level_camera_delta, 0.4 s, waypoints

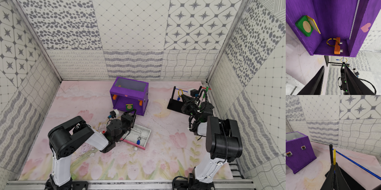R 241 711 566, -38 8 92, 92 2 38, 4. L -46 769 482, 50 14 85, 9 -99 11, 49. Camera 884, 0 78 63, 100 -1 0

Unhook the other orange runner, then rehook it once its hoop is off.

R499499500501500500496 L510495519508496492501
